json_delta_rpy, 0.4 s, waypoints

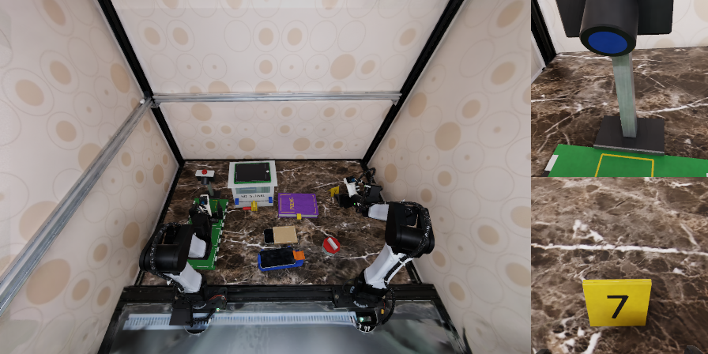R 447 -340 64, 77 27 -58, 32 -95 -1, 72. L 363 325 103, 97 15 -21, 13 -99 -10, 95. Camera -130 60 887, 64 -1 -76, -1 -100 0

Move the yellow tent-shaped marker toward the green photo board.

{"right": {"position": {"x": 4.0, "y": -0.1, "z": 4.4}, "rotation": {"roll": -0.1, "pitch": -1.1, "yaw": 0.6}}}
